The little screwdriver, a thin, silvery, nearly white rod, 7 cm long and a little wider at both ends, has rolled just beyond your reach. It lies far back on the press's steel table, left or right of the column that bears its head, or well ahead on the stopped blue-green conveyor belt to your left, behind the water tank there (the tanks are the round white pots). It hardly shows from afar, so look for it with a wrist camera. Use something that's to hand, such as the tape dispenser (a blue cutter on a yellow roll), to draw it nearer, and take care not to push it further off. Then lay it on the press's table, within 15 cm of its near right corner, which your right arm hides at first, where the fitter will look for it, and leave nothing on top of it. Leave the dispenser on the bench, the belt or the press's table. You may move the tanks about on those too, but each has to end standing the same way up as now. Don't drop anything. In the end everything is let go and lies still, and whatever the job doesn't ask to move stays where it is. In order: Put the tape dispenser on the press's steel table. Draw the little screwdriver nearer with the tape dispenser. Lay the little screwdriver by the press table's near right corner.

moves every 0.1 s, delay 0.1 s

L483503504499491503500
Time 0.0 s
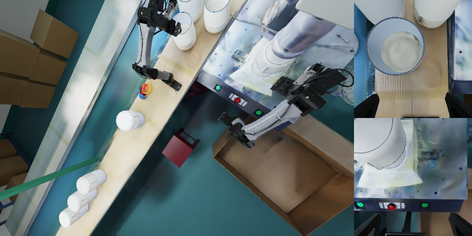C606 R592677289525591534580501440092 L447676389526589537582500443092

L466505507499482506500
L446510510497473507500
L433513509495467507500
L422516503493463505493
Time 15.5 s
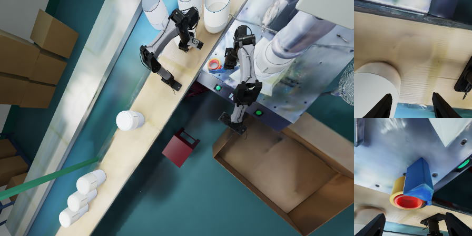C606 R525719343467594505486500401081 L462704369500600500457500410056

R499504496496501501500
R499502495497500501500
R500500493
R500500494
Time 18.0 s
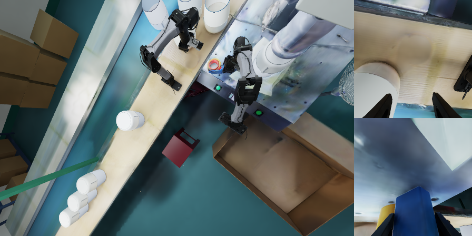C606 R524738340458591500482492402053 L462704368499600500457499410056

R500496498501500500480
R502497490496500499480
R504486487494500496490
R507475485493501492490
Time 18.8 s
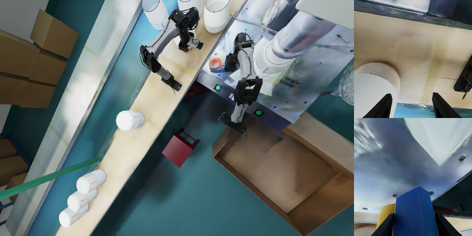C606 R527729339468595498481491402053 L462704368499600500457500410056

R522432466502489470490
R532437462504486468490
R546450449503482465490
R554458441501479463490
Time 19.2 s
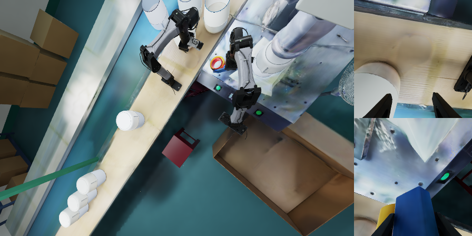C606 R531711333492600502491502400053 L462704368499600500457500410056

R557465436500476463490
R557469437499473463490
R558471445500471466490
R559472452501471468490
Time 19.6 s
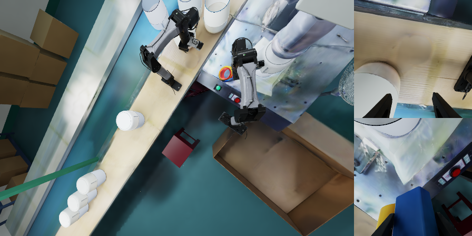C606 R545700315519598507514504401053 L462704368499600500457500410056

R563473465504472472490
R568474475506474475490
R574476484507478478490
R576476491508480480490
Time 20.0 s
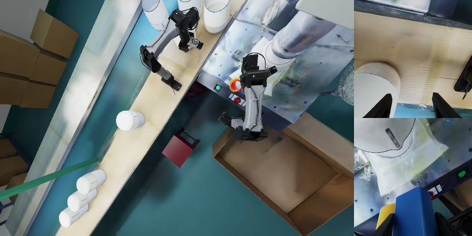C606 R562694300534593516538502408053 L462704368499600500457500410056

R578477495508482482490
R577477499508482484490
R577476501508483484490
R578475502509484484490
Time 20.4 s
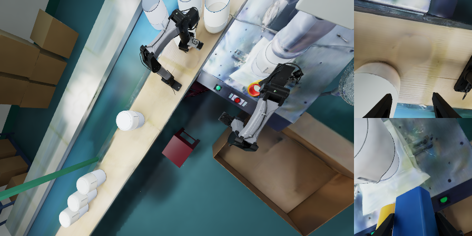C606 R586690293542587524546502411053 L462704368499600500457500410056

R580475506509487484490
R583476511508490484490
R582479526508491485490
R582477537509493485490
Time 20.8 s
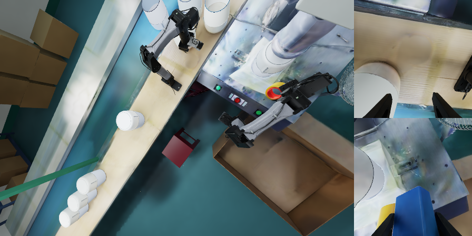C606 R609688288546584528550502413053 L462704368499600500457500410056

R574477550510493485490
R568478557510493485490
R562482563509494486490
R559484565508495487490
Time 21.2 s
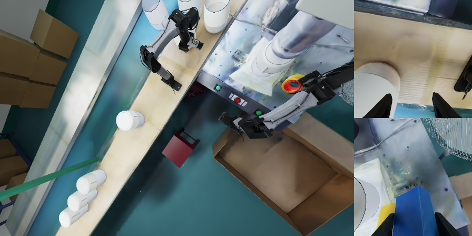C606 R629689299548581533554502416053 L462704368499600500457500410056

R555484567508495488490
R552485567508495488490
R547484559509496488490
R542483552509497488490
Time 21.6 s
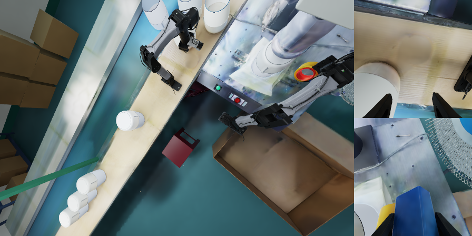C606 R644691316549579537558502419053 L462704368499600500457500410056

R529482537508497489490
R519480527507498490490
R512480519506498492490
R511480517506499492490
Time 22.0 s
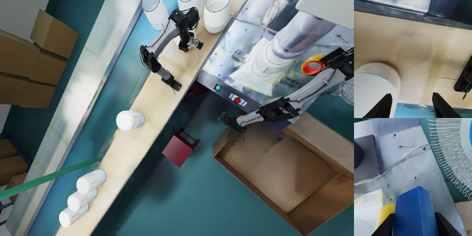C606 R650691323551576539559502419053 L462704368499600500457500410056

R510483517506499492490
R509487515505499493490
R509488514505499494490
R509489511504499495490
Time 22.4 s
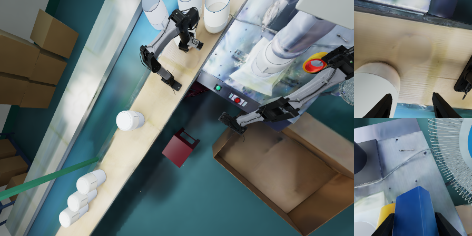C606 R651689325553574541560502420053 L462704368499600500457500410056

R507490506503500496490
R504493503502500497490
R501497501
hold
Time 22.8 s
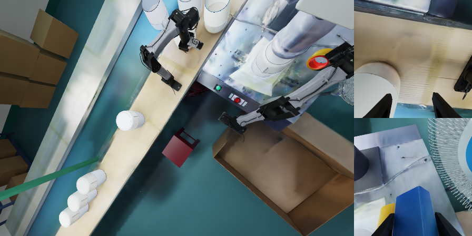C606 R653687328555571544560502420053 L462704368499600500457500410056

hold
R499501498
R498501499
R499501499
R499501498
R499501498
R499501498
R499501498
R499501498
R499501499
R499501499
R499501499
R499501499
R516487513508501489490
R534472528517501478490
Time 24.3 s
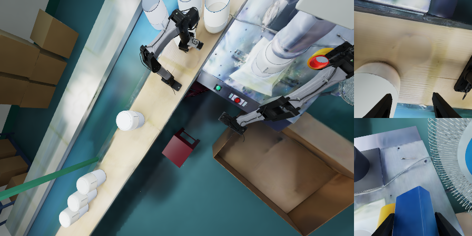C606 R653687328556570544560502420053 L462704368499600500457500410056

R545472538521502472490
R550471544524502469490
R551483546523502469490
R551499545521503472490
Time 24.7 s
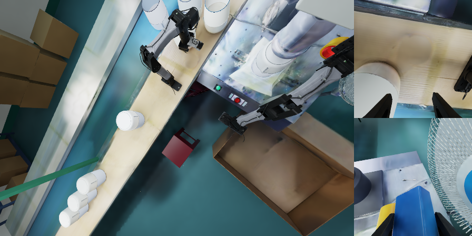C606 R663681337568549555561503421053 L462704368499600500457500410056

R550510543518503474490
R549510541518504475490
R547505539518504475490
R546495537519504475490
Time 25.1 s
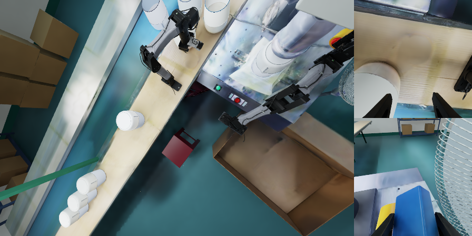C606 R676694350575530559562502421053 L462704368499600500457500410056

R539483530518504476490
R531480523517503479490
R523485516514503483490
R519493512512503486490
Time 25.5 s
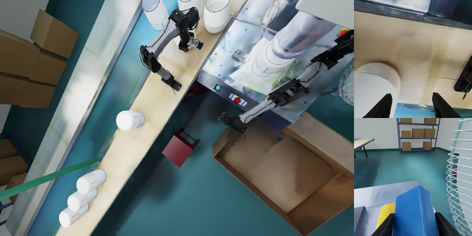C606 R687700361578511561562501421053 L462704368499600500457500410056

R515501509510503489490
R512506508508503490490
R509505504507503492490
R506501502507503493490
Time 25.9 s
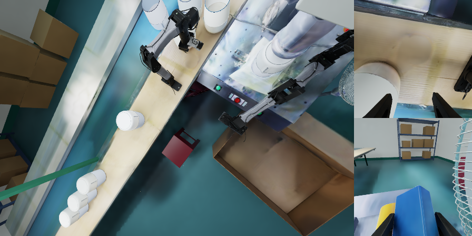C606 R692704364579502561561501421053 L462704368499600500457500410056

R503499500506503494490
R503497499506503494490
R502493498505503494490
R502492498505503495490
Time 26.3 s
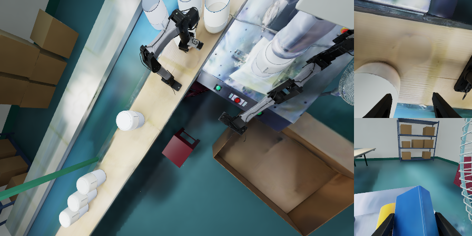C606 R692708365579501561561501421053 L462704368499600500457500410056

R502492498505503495490
R503493498504503496490
R502494498504503496490
R502494498504502496490
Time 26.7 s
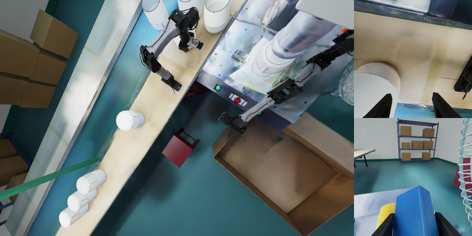C606 R692707365579499561561501421053 L462704368499600500457500410056

R502495498504502496490
R502495499503501497490
R501495499
R500495499
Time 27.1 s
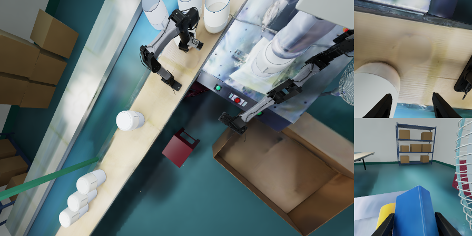C606 R693707364580496560560501420053 L462704368499600500457500410056

R500496500
R500497500
hold
hold
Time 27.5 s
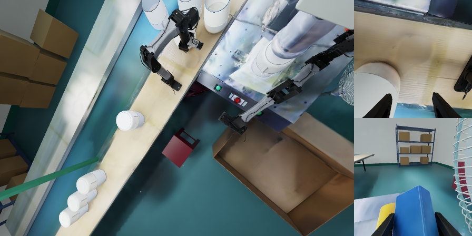C606 R693706364580494560560501420053 L462704368499600500457500410056

hold
R500501500
R500504500500500500490
R500507500
R500510500
R500513500
R500517500
R499520500500500500490
R499522499
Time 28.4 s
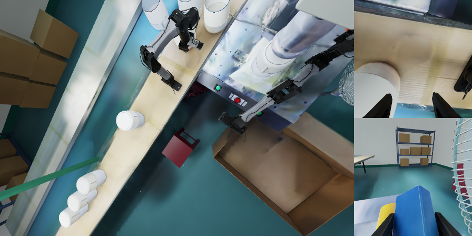C606 R693705364580492559560502420053 L462704368499600500457500410056

R497522498
R495522497498500503490
R492520495496500505490
R490507493496500504490
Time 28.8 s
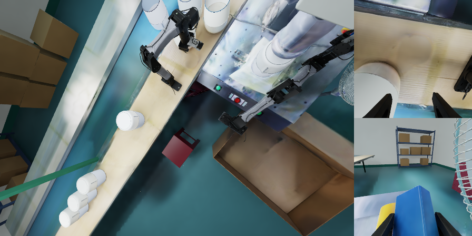C606 R692711363580491559560502420053 L462704368499600500457500410056

R488503492494500506490
R488503491493500508490
R487503490493500508490
R487503489493500508490
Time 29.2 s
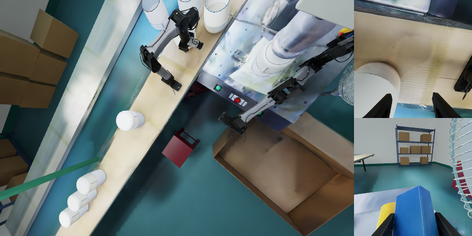C606 R689711361580494559560502420053 L462704368499600500457500410056

R487503489493500508490
R487503488493500507490
R486503488493500507490
R486503487493500507490
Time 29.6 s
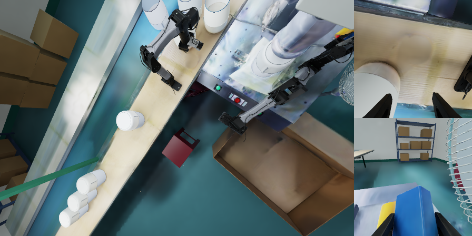C606 R685711358580499560560502420053 L462704368499600500457500410056

R486503487492500508490
R486503487492500508490
R485503486492500508490
R485504486492500508490
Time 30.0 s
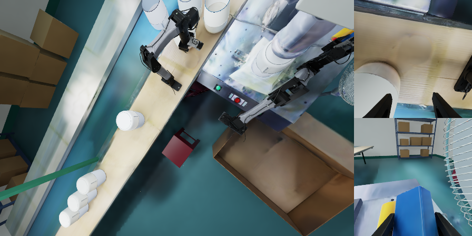C606 R682711356580504560560501420053 L462704368499600500457500410056

R485504485492500508490
R485504485492500508490
R484506484491500509490
R484508484490500510490
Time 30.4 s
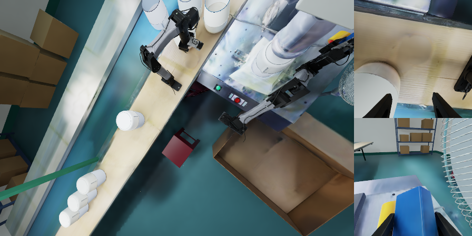C606 R679711353580508559560501420053 L462704368499600500457500410056

R488502487490500510490
R492496491490500510490
R492497491488500512490
R492497490485500515490
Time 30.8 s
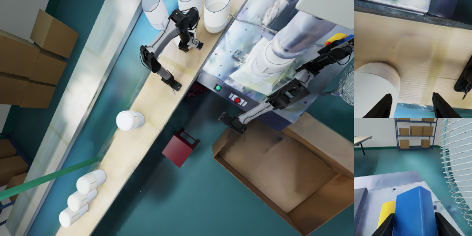C606 R677710351579515559560501420053 L462704368499600500457500410056

R491481489484500516490
R490465487484500516490
R483445481488500513490
R477427476492500510490
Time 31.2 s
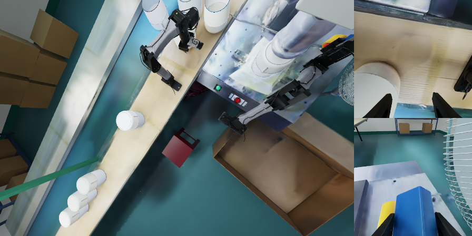C606 R676708351576532557560499420052 L462704368499600500457500410056

R460439461491500512490
R447457449490499515490
R435480439487499519490
R431501434485499522490
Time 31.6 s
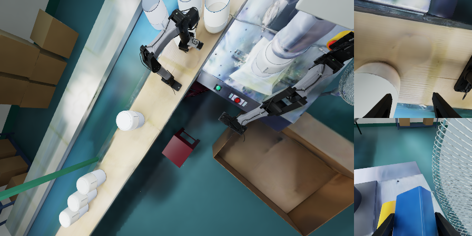C606 R667688343573541555560499420052 L462704368499600500457500410056

R430511435484499524490
R429515435485499524490
R432509436487500522490
R435503437489500520490
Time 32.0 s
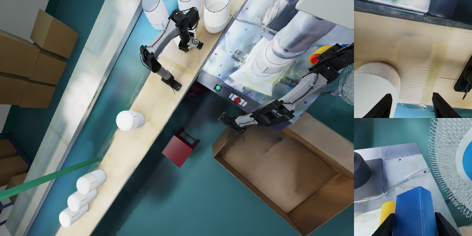C606 R648685327566558549561498421052 L462704368499600500457500410056

R446497447493500516490
R454497455495500513490
R467506468496500512490
R475515478496499512490
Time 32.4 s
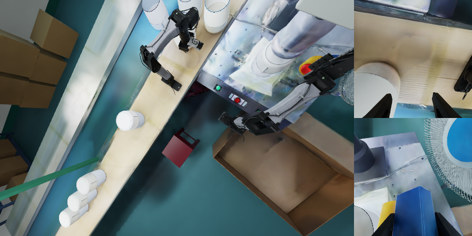C606 R636679315562563546561498421052 L462704368499600500457500410057

R482519484496499511490
R484518486497500510490
R485516487498500509490
R486515487498500509490
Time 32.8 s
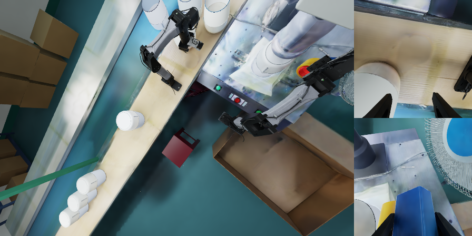C606 R634679313560566545561499421052 L462704368499600500457500410057

R487513488498500507490
R490505492499500505490
R493500496
R497498499
